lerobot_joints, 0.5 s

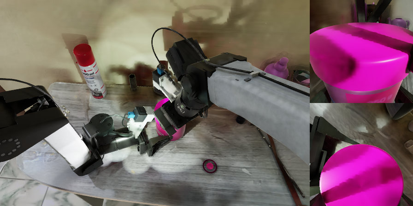R joints 28 93 66 -44 -5 -13, 307 -131 100, 23 23 -95, 67 -74 -1, 88. L joints -46 138 49 83 19 2, 313 -97 34, 41 -91 -10, -91 -41 1, 81. Camera 3 -113 595, 57 7 -82, 7 -100 -4
{"right_j1.pos": 27.8, "right_j2.pos": 93.1, "right_j3.pos": 65.9, "right_j4.pos": -44.5, "right_j5.pos": -5.2, "right_j6.pos": -13.4, "right_grip.pos": 95, "left_j1.pos": -45.9, "left_j2.pos": 137.6, "left_j3.pos": 48.6, "left_j4.pos": 82.9, "left_j5.pos": 19.4, "left_j6.pos": 1.7, "left_grip.pos": 88}

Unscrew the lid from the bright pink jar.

{"right_j1.pos": 22.8, "right_j2.pos": 97.8, "right_j3.pos": 71.4, "right_j4.pos": -50.3, "right_j5.pos": -13.6, "right_j6.pos": -43.3, "right_grip.pos": 52, "left_j1.pos": -46.1, "left_j2.pos": 137.7, "left_j3.pos": 48.6, "left_j4.pos": 83.0, "left_j5.pos": 18.8, "left_j6.pos": 1.3, "left_grip.pos": 44}
